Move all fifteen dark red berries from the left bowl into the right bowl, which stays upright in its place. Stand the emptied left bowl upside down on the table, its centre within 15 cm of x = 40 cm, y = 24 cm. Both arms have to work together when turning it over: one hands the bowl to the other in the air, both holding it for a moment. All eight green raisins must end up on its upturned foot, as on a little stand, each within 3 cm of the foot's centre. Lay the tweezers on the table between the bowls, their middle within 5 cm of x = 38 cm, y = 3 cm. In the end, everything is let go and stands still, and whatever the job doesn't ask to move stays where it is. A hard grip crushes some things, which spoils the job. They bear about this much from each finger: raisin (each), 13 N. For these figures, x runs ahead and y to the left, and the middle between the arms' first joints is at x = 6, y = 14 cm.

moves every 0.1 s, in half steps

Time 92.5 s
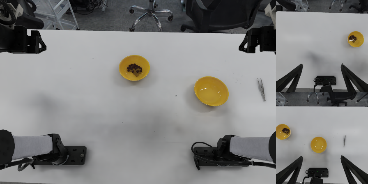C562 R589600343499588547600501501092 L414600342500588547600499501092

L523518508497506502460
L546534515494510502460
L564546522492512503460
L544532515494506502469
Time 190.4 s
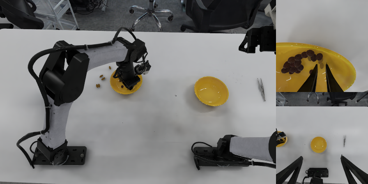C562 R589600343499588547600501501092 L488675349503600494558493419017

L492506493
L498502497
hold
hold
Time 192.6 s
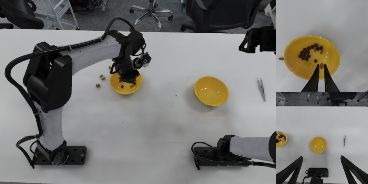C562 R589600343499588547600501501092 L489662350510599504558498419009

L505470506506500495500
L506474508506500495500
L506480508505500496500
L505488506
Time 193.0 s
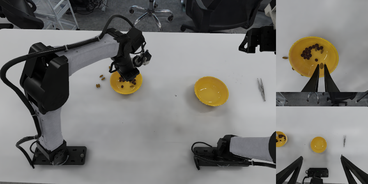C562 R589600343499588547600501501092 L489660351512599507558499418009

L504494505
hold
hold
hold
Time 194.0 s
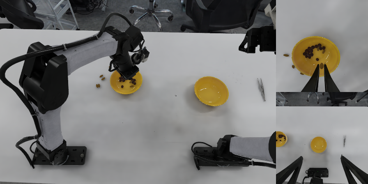C562 R589600343499588547600501501092 L488659353512599507567498426009

L451500539494442499500
L453500537494442499500
L455502536494442499500
L453508535493442500500
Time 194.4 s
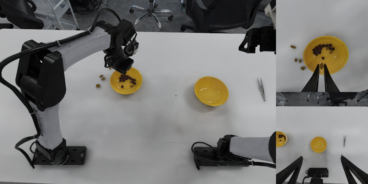C562 R589600343499588547600501501092 L482657358511599509582496443009

L453512535493442500500
L453516535493442500500
L452522533491440502500
L451526534490440503500
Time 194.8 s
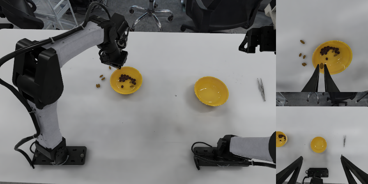C562 R589600343499588547600501501092 L475654364509599512595494470009

L451530534487440502500
L449534533487440502500
L449534533487440502500
L451534531487442502500
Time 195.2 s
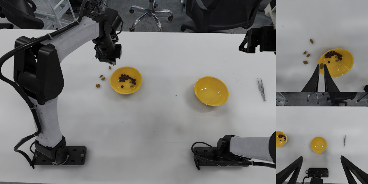C562 R589600343499588547600501501092 L470654369507599511600493494009

L453538530488444504500
L453542530488444504500
L455548526485448504500
L455552526485450504500
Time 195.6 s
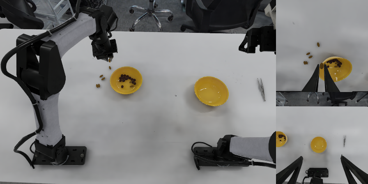C562 R589600343499588547600501501092 L465655374505599510598493519009

L460560523485454504500
L462566519486458505500
L467578512485466506500
L470582510483472508500
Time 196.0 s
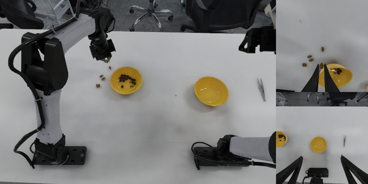C562 R589600343499588547600501501092 L460661377502600506592496538009

L476572508486478505500
L479566506488484504500
L482560506491488504500
L482562503489490506500
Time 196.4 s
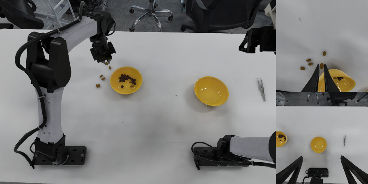C562 R589600343499588547600501501092 L459666378501600503590498543009

L484562502489492506500
L484558502491492504500
L485554504492494503500
L484554502491494504500
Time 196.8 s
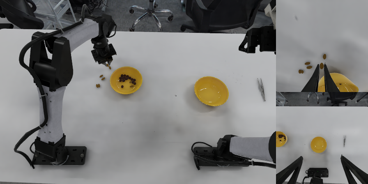C562 R589600343499588547600501501092 L459670378501600501590499543009

L483558498489494506500
L483552498491494504500
L483544500492494503500
L484540499492494503500
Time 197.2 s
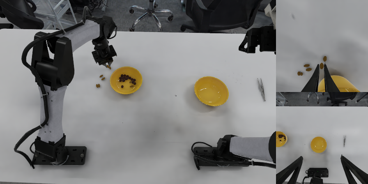C562 R589600343499588547600501501092 L459672378500600500590500543009

L483540498492494503500
L483540498492494503500
L483540498492494503500
L485534496492494503500
L489520496495496504500
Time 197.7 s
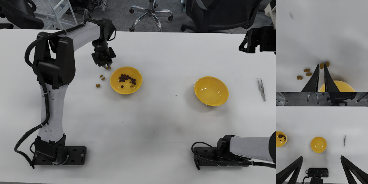C562 R589600343499588547600501501092 L458676378499600497589502545009

L496508498
hold
hold
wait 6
L500502497500500500505
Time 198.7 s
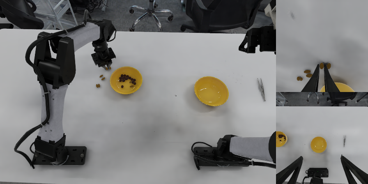C562 R589600343499588547600501501092 L457677378498600497589503546010

L502502499500500500505
hold
hold
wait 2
L501462504509500496500
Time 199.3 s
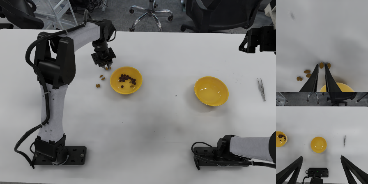C562 R589600343499588547600501501092 L457677378498600497589503546014

L503424510520500493500
L506392515526504491500
L512360523534506489500
L520380513528520491500
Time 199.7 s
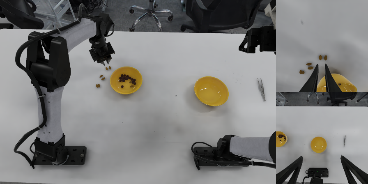C562 R589600343499588547600501501092 L458666380501600506589496546014

L525410496521532494500
L530444483512546499511
L537458473508556501511
L539464469507560502505
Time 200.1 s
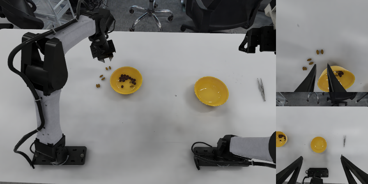C562 R589600343499588547600501501092 L461662378502600509596495529024

L538464467508562501500
L536464468508562501500
L537464470509562498500
L540464473509562498500
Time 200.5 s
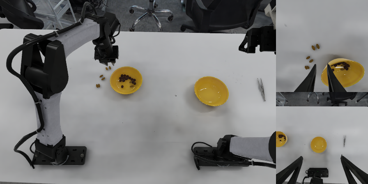C562 R589600343499588547600501501091 L465662372502600508600498502024

L541464472509562498500
L541464472509562498500
L540466470509562498500
L540466470508562497500
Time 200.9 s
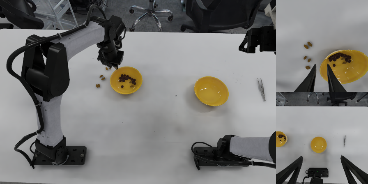C562 R589600343499588547600501501091 L470662368502600507597500477024

L540466470508564497500
L540466470508564497500
L540466470508564497500
L541466467508562497500
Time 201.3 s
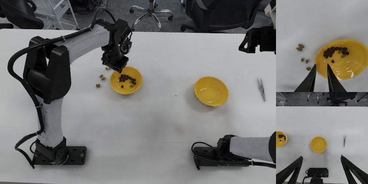C562 R589600343499588547600501501091 L474662364502600507587502451024

L541466467508562497500
L541466467506562495500
L539466469506562495500
L538468467505562496500
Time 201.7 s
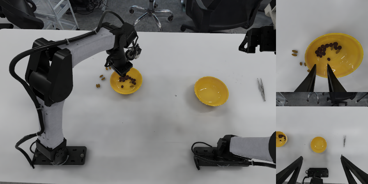C562 R589600343499588547600501501091 L480663359502600506568503426024

L539470466505562496500
L538474464503560498500
L535478464503560498500
L532490466502556499500
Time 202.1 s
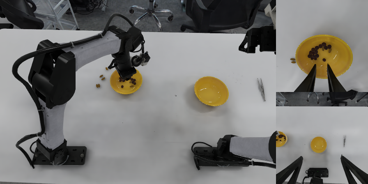C562 R589600343499588547600501501091 L485663355502600506548504412024

L529500469500552500500
L522510476497540500500
L515518484496528501500
L510524487496518501500
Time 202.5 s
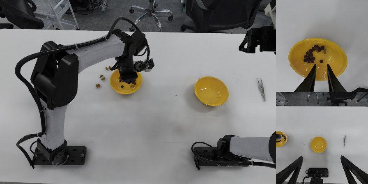C562 R589600343499588547600501501091 L487665352502600504530504405024

L509528488496514501500
L509522488496512501500
L509518488496512501500
L510518490496510501500
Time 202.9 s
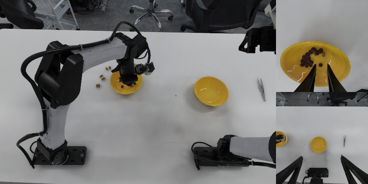C562 R589600343499588547600501501091 L487669351500600503528502404024

L508518491496510498500
L508516491496510498500
L507510490497510500500
L508504491496508498500
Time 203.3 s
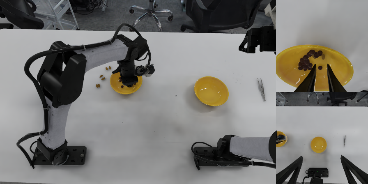C562 R589600343499588547600501501091 L487671351500600502526502404024

L508502491496508498500
L508500494498508497500
L508498494498508497500
L510498493498506497500
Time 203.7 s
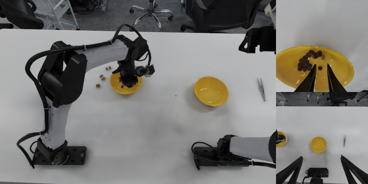C562 R589600343499588547600501501091 L487672351499600501525502403024

L508498494498506497500
L508498494
L506498495
L503498498
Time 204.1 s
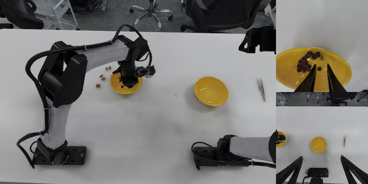C562 R589600343499588547600501501091 L488672350500600501523501403024

hold
hold
hold
L502504503501498502491
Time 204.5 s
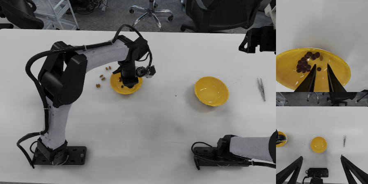C562 R589600343499588547600501501091 L489672350501600500523500403022

L502510506501498504491
L502510506
L503512510
L504508512
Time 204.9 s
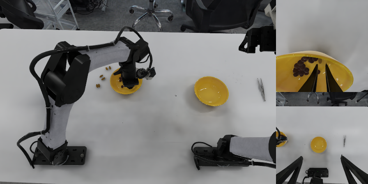C562 R589600343499588547600501501091 L488674349499600498522498403016

L503510510
L503514510502498503500
L500512507
L499508508
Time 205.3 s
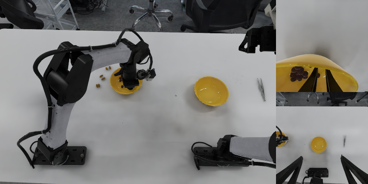C562 R589600343499588547600501501091 L489676349498600497522498403016

L501498512
L501498512
L501498512
L501498512
L502498509
